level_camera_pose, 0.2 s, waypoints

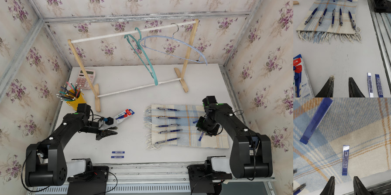R 288 861 327, -1 100 -1, 86 0 -50, 30. L -182 810 319, 81 58 7, 9 0 -100, 24. Camera 923, -2 84 54, 100 2 0
R572715332499600499586500450030 L455703330581558507509500400024

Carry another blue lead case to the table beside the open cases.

R572716332500600499587499450031 L455703330581558507509500400025
